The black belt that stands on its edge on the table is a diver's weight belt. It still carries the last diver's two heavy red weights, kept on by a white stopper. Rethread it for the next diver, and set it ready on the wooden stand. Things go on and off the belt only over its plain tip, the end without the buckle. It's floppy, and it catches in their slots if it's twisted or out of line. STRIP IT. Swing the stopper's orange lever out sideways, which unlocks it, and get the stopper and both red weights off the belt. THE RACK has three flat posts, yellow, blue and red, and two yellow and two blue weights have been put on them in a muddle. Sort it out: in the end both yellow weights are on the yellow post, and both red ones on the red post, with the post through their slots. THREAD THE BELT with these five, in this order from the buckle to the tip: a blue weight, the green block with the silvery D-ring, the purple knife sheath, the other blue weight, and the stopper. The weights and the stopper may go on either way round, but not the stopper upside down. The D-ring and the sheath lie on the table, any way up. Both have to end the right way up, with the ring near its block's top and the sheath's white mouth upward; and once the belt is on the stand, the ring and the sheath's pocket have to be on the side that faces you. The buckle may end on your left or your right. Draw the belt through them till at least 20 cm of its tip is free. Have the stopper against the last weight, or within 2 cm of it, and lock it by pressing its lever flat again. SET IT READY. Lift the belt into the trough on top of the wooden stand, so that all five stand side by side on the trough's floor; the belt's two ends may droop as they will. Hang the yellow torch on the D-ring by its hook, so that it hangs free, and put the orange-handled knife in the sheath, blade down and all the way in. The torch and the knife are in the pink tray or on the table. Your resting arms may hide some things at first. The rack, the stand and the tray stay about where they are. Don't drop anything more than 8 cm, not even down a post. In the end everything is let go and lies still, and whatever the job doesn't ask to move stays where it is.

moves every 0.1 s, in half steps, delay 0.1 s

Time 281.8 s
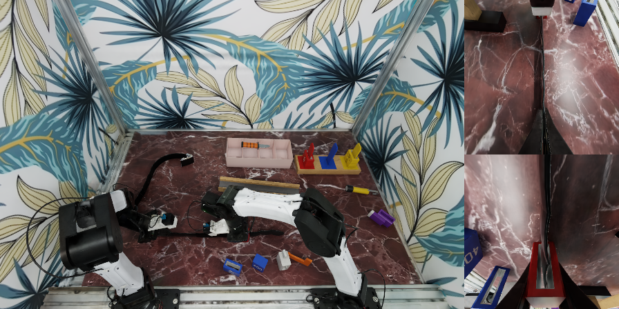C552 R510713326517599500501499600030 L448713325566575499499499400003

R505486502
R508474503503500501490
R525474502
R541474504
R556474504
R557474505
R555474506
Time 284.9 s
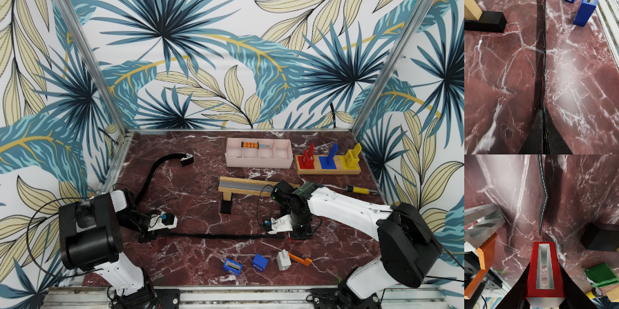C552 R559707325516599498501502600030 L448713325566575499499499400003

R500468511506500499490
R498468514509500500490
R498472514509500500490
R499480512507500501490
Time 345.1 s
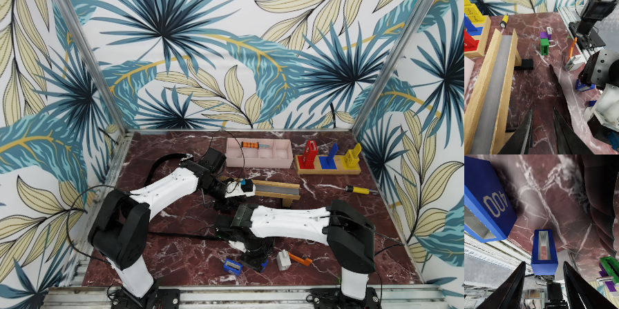C552 R527709302526596486551498586053 L512686340573567488485498401029

R490522507503498507500
R486506508503498507500
R490500507502498505500
R495500504
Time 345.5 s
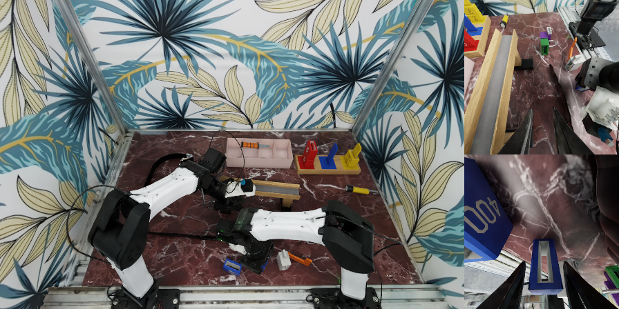C552 R526712302524596487551499586053 L512686340573567488485498401029

hold
R499498503501498502460
R501498502500498500460
R500498500500500500467
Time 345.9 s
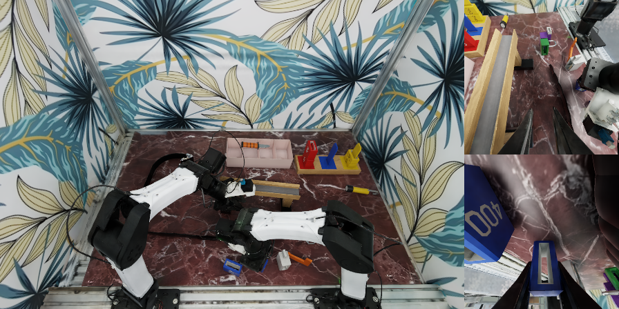C552 R525712302523596488550499586032 L512686340573567488485498401029

R500498500500500500472
R500498500500500500472
R500498500500500500471
R500472500
R500446500
R504406505502498505490
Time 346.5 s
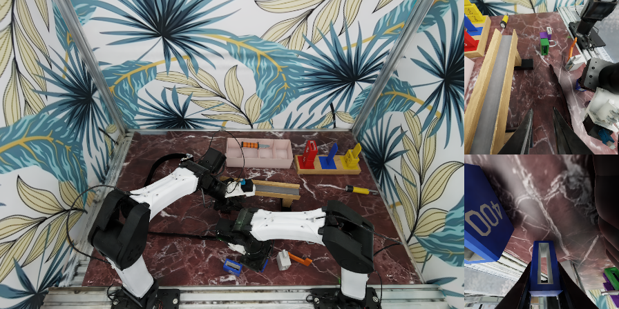C552 R525711302524596488550499587030 L512686340573567488485498401029

R508372508506496513490
R518344512510494522490
R527332512513492525490
R536334517514488522490
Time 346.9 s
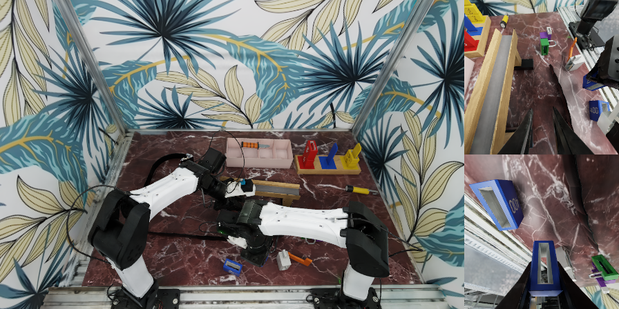C552 R524697304516598492548499588030 L512686340573567488485498401029

R543342523515486520490
R563366538518478512490
R580384552523470507490
R589410559524466500490
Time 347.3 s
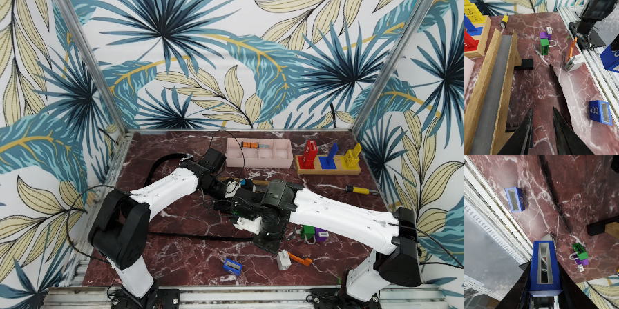C552 R529676308505600500542497591030 L512686340573567488485498401029

R586428561525464498490
R570442554523464498490
R564458557523462497490
R566470561519460494490
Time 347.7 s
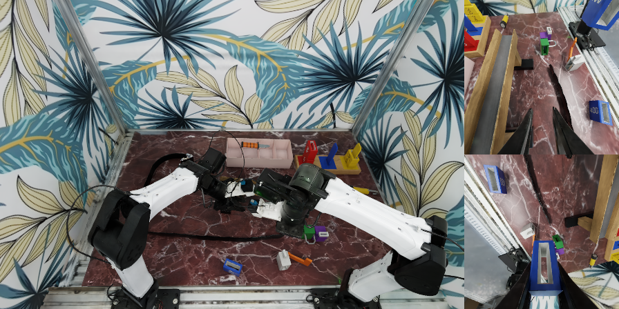C552 R542667317507599510528488595030 L512686340573567488485498401029

R562478556517464495490
R548512544507470490490
R532540532497474488490
R518556527490478487490
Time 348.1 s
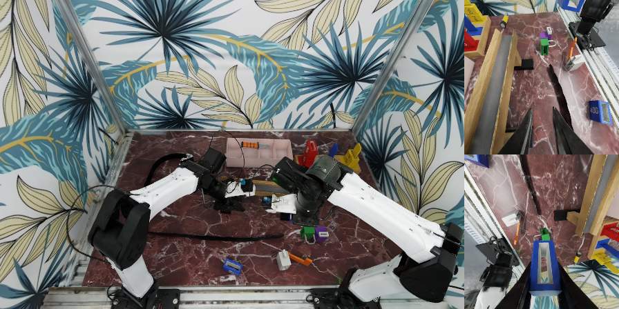C552 R553669324513598512512486598030 L512686340573567488485498401029

R512566527487482486490
R508574527485486487490
R507574525485488487490
R506576519487490490490
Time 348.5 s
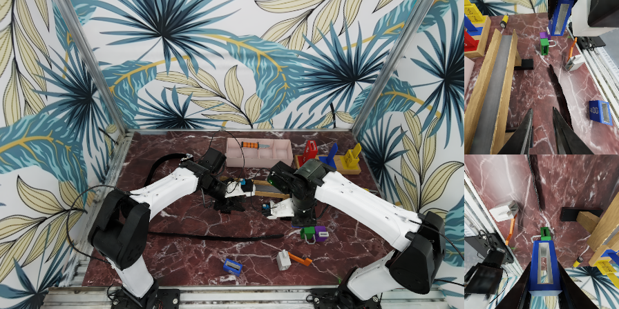C552 R556683327523597502504497600030 L512686340573567488485498401029

R504576518492492492490
R502560514497494497490
R499552512
R497546512
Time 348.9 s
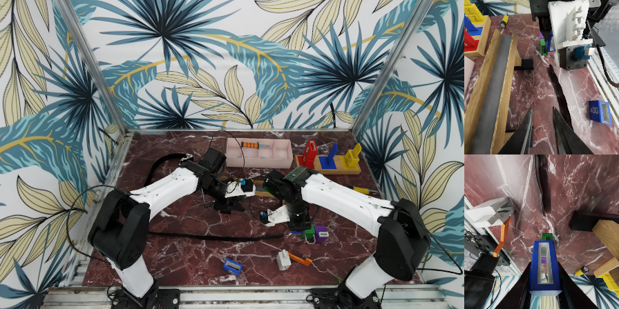C552 R557695327527596497501503600030 L512686340573567488485498401029

R498542510
R498534510
R498526510
R498520510
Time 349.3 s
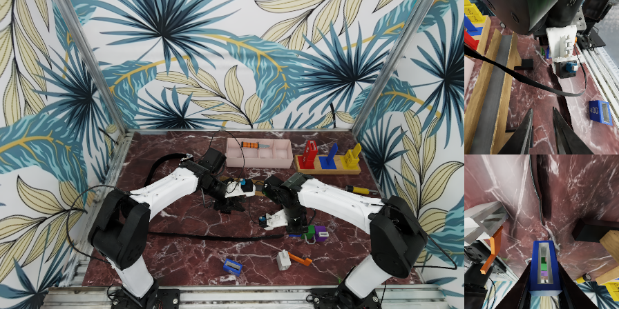C552 R557701328526597498500502600030 L512686340573567488485498401029

R501518508
R502516505
R502516505
R502514504
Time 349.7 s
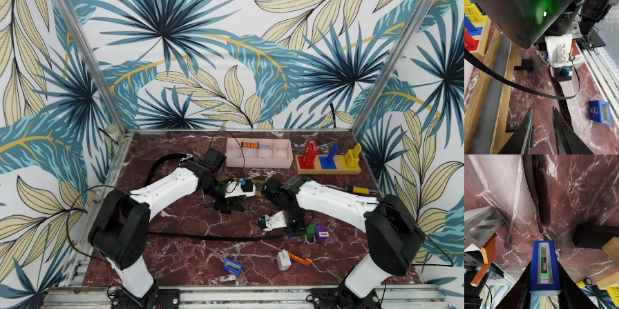C552 R557705328525597499500501600030 L512686340573567488485498401029

R502514504
R502508504
R503504503
R503498503
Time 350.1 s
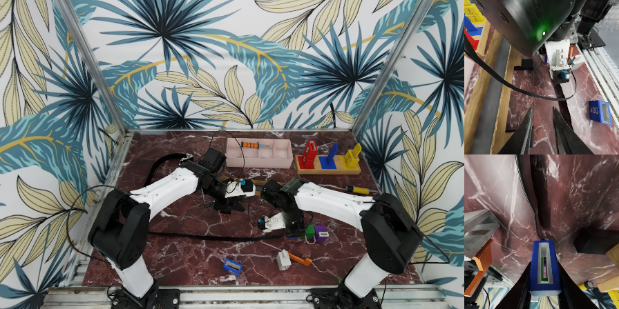C552 R556707328525597499500501600030 L512686340573567488485498401029

R503498503
R505496502
R505496502
R504496500
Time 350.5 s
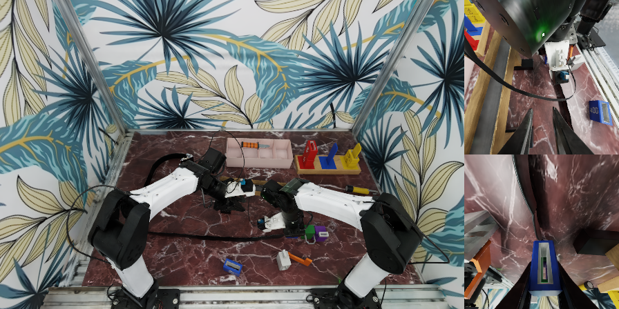C552 R556707329525597499500501600030 L512686340573567488485498401029

R504496500
R503496501
R503496501
R502496499
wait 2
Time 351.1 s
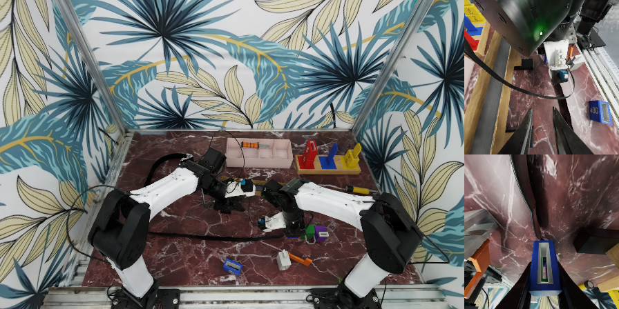C552 R557707329526597499500501600030 L512686340573567488485498401029

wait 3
R502504504
R505508502
R508514503504500500490
R510518502
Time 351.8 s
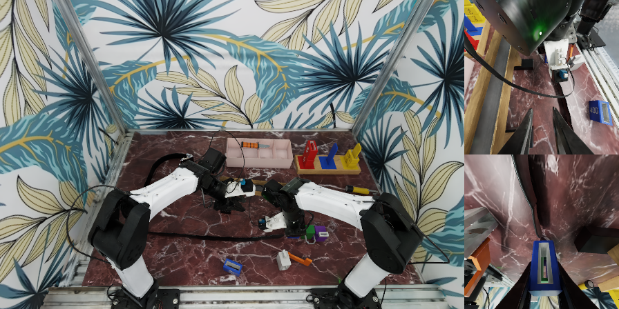C552 R557707329526597499501501600030 L512686340573567488485498401029

R512522501
R508518503
R504512505
R502508504
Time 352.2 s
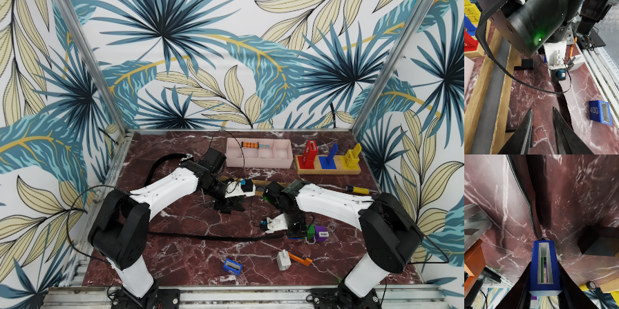C552 R559709329527596499501501600030 L512686340573567488485498401029

R501506502
R503506501
R503506501
R503504501
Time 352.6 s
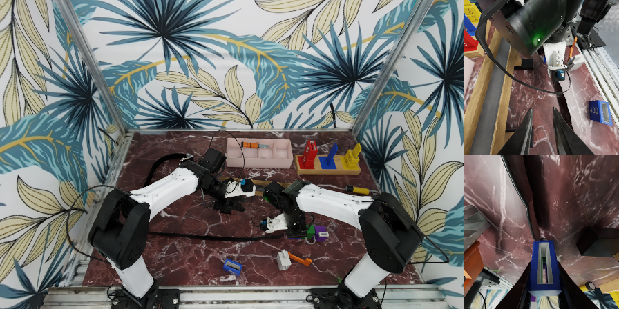C552 R559710329527596499501500600030 L512686340573567488485498401029

hold
hold
hold
hold
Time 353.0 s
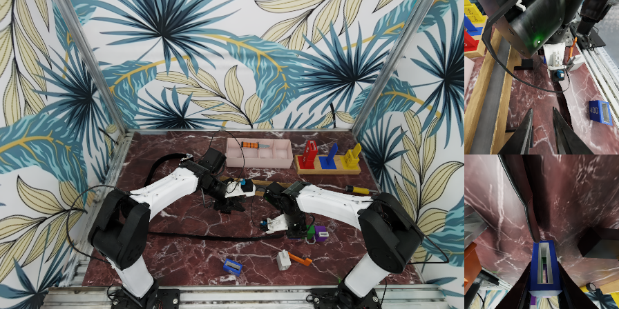C552 R559711329526596500500500600030 L512686340573567488485498401029

hold
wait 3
R499506498
R499512498
R499514498
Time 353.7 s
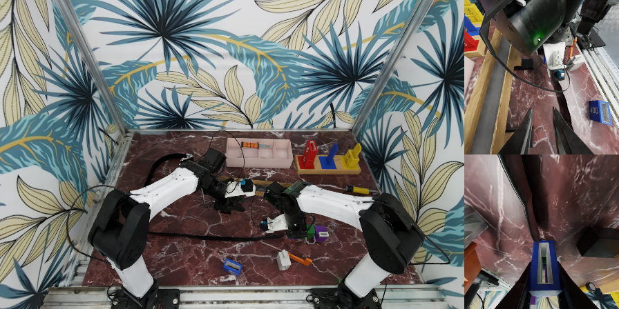C552 R559711329526597500500499600030 L512686340573567488485498401029

R497514499
R496510500
R496508500
R496508500500502500523
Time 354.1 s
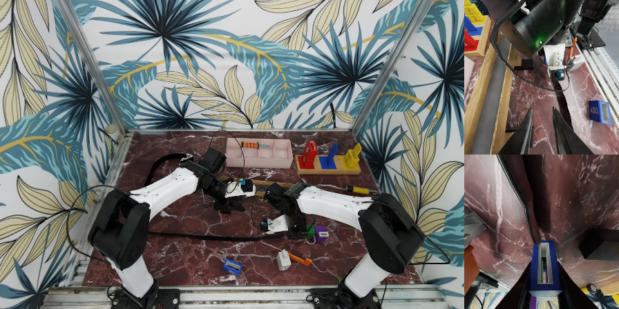C552 R559712329526597501500499600030 L512686340573567488485498401029

R496508500500502500523
R497508499500502500521
R495508498
R497508497
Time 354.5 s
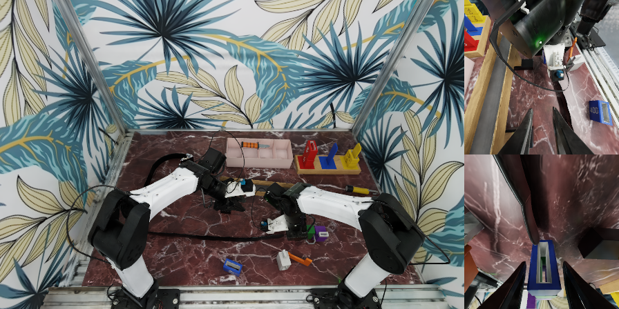C552 R560712329526596501500498600052 L512686340573567488485498401029

R497508497
R498506496
R494486496
R489466494
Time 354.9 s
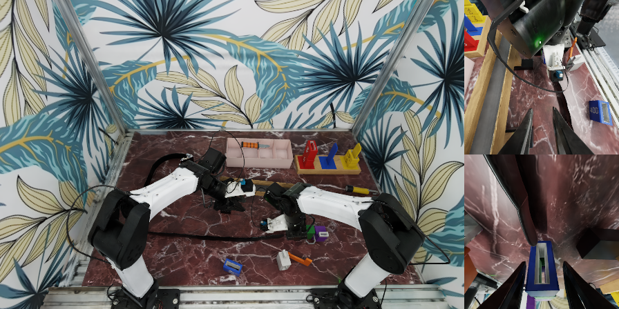C552 R559712329526597502501498600052 L512686340573567488485498401029

R485448496
R481434497
R474438485499502512500
R469442470501506522500
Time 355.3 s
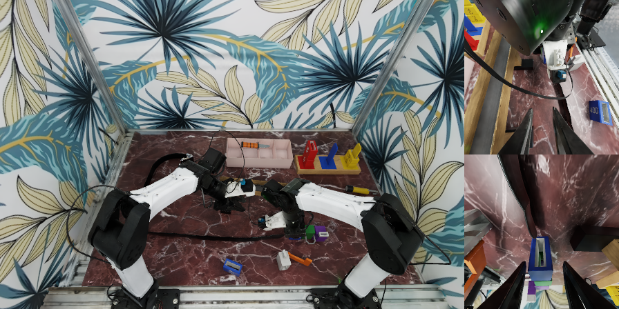C552 R557706330526597502501498600052 L512686340573567488485498401029

R455440457503510536500
R443436451505512546500
R436438445505514550500
R435444441504516553500
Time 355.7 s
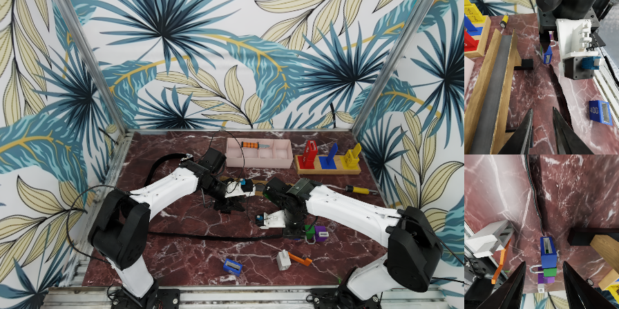C552 R549696324506600506506493600052 L512686340573567488485498401029

R432446445504516555500
R427444449505518557500
R423442453506518559500
R422440456506518559500
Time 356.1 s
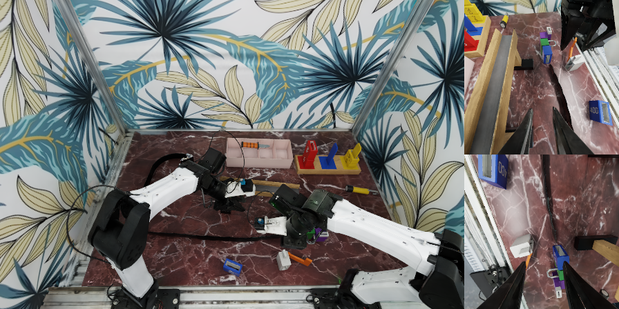C552 R542689316486599509513492599052 L512686340573567488485498401029

R421438459507518560500
R420436461507520560500
R416450463508520562500
R415466465509522564500
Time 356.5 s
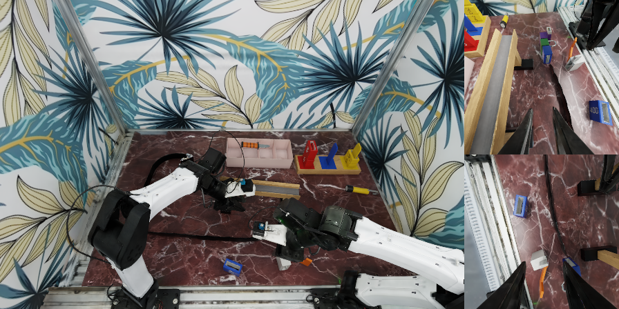C552 R531682306459590515521493598052 L512686340573567488485498401029

R424502477508522558500
R429524488509522555500
R435522500509520551500
R434520503511518550500
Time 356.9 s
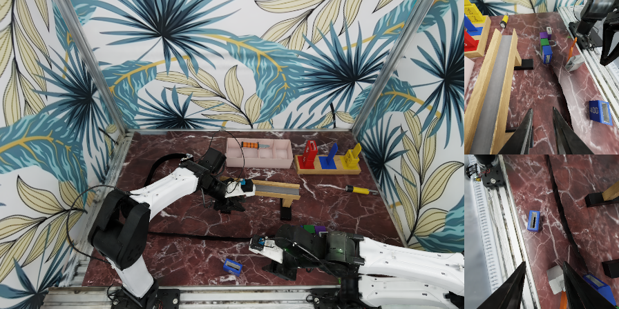C552 R526690299447583518527496596052 L512686340573567488485498401029

R428510505512516552500
R433502506511514550500
R437498506511512545500
R440488509510510543500
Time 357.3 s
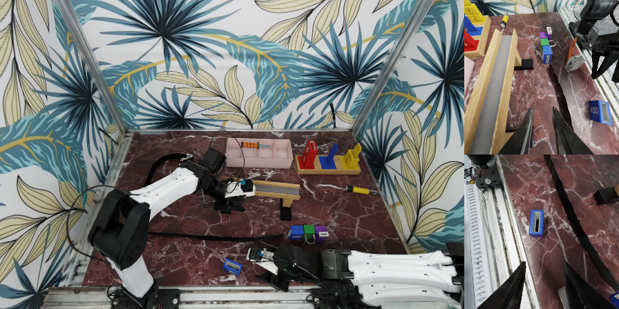C552 R522701297439576522532497595052 L512686340573567488485498401029

R444484507509510540500
R449478509508508538500
R453474508506508534500
R458472508507506532500
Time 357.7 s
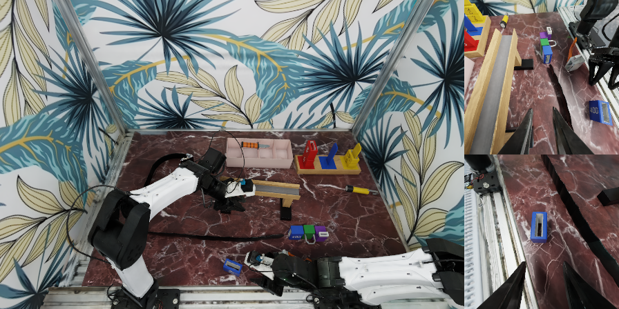C552 R519706296434570526534498594052 L512686340573567488485498401029

R461472506506506528500
R465474505505506526500
R467478504504506524500
R469480505504504524500
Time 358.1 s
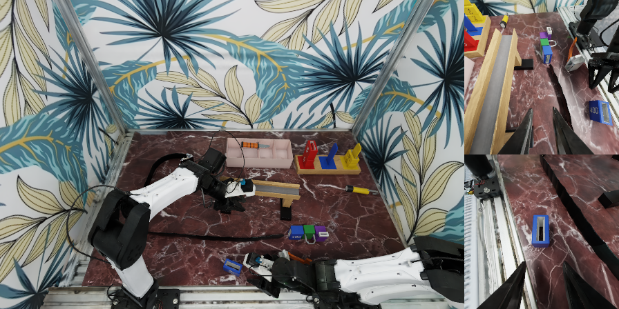C552 R517708295430566527536499593052 L512686340573567488485498401029

R472476506505504522500
R475468507505504522500
R473464508504504520500
R476466506504502518500
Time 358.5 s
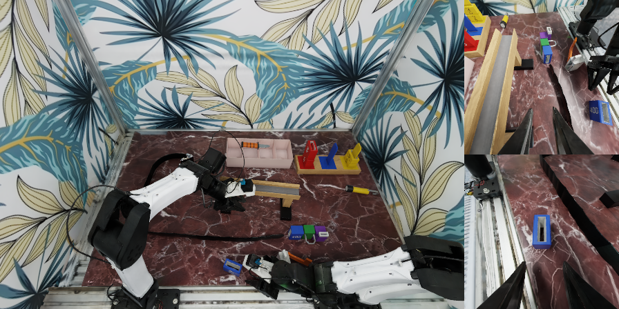C552 R516709296429564528536499593052 L512686340573567488485498401029

R480470504503502516500
R480472504505502515500
R483476505504502514500
R488482503502502510500
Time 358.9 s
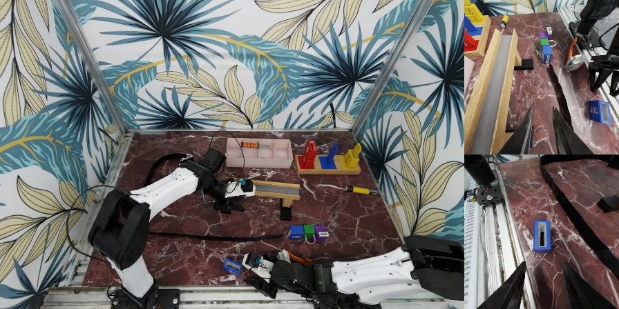C552 R514706296426560530537500593052 L512686340573567488485498401029

R495490502
R498496501
hold
hold
